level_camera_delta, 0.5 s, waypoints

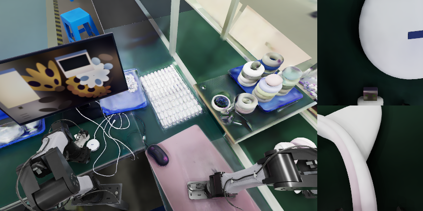R 643 814 148, 51 81 27, 11 25 -96, 53. L -380 817 253, 1 100 0, 99 -1 -11, 60. Camera 834, -1 82 57, 100 1 0

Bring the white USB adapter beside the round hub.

R504496500500499497501 L500498500500501501440
